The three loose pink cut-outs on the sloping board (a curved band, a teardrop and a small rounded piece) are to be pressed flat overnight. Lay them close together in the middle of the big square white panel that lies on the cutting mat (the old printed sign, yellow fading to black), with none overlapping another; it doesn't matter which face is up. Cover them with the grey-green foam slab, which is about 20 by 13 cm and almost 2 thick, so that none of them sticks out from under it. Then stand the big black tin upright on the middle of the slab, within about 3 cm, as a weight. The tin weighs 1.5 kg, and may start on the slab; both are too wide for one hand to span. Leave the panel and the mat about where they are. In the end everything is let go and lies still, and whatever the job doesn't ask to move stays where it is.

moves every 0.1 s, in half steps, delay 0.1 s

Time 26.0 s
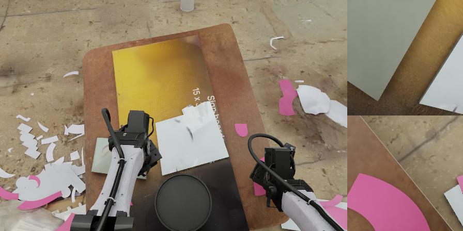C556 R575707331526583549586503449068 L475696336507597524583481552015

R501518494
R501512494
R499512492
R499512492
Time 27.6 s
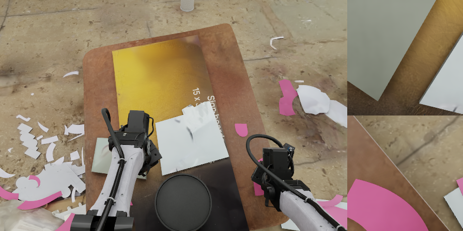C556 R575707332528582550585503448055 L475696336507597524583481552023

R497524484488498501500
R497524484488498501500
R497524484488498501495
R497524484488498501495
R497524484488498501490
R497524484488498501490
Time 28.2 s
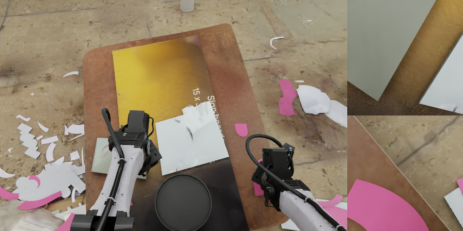C556 R575707332528582550585503448049 L475696336507597524583481552023

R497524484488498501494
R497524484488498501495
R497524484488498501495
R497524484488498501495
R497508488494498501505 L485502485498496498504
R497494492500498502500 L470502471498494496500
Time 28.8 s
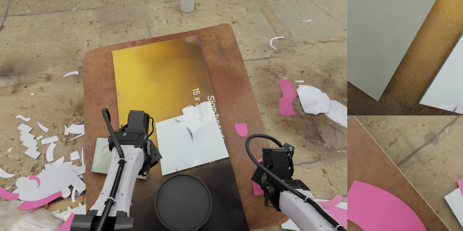C556 R575707332528582550585503447045 L475696336507597524583481552024

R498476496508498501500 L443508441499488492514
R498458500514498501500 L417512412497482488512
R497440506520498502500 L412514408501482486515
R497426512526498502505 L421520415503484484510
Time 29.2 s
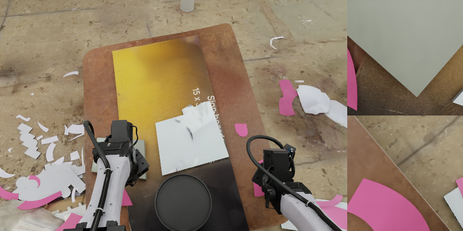C556 R575704332528580553585505448040 L462698325507597521576481562043

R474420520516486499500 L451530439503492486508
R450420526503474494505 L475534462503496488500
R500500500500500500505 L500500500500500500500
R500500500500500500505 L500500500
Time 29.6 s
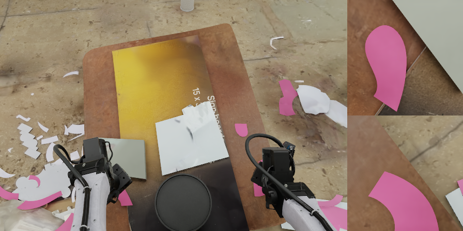C556 R571698332526579556588505452033 L454702318509597522572479566051

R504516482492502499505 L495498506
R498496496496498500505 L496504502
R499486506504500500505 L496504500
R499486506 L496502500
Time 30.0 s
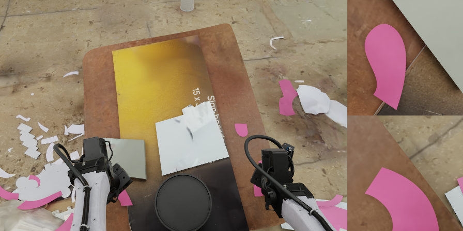C556 R572701330526581553587504451025 L455702318509597521572479566051

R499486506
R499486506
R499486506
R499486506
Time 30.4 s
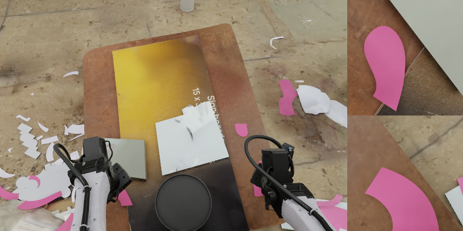C556 R572701330526581553587503451024 L454702319508597522572479566051

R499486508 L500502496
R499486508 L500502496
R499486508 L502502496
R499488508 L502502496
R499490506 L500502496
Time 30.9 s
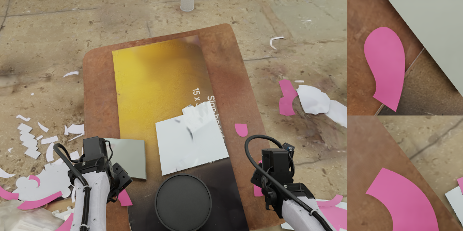C556 R572700330526580554587504451024 L454702319508597522572479566051

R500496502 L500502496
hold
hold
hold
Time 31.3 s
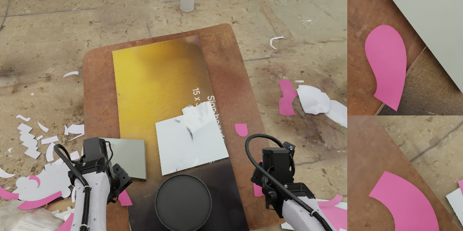C556 R572700330526580554587504451024 L455702318509597521572479566051

hold
L485518509500488496508
L471538515499478492508
L460556517493468487500
L465562509489468485500
L477546508491476487500
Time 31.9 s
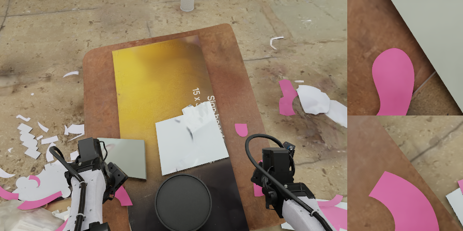C556 R572700330526580554587504451024 L448709322507597522562479575058

L489538507497486490500
L497536508499492492500
L502538502499496492500
L507538495495498492500
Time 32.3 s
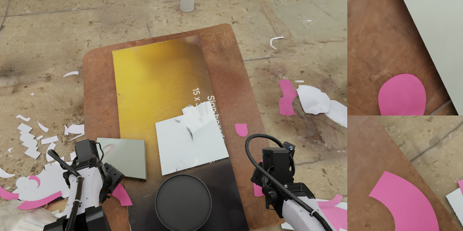C556 R572700330526580554587504451024 L446714323507597522558478579058

L506532497497498492500
L504528498497498492500
L504528498497498492500
L504530496497500492500
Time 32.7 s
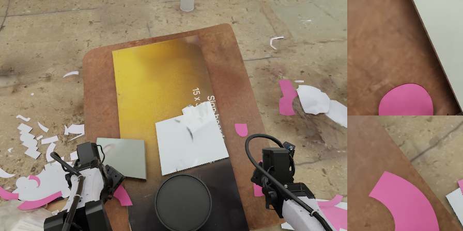C556 R572700330526580554587504451024 L446717323507597522557478579058

L506528497497500492500
L506522497497500492500
L506516497497500494500
L504512496499500494500
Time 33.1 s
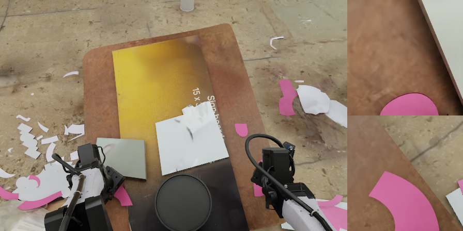C556 R572700330526580554587504451024 L446719323507597521557478579058

L504512496499500494500
L506510497499500494500
L504512496499500494500
L504510496499500494500
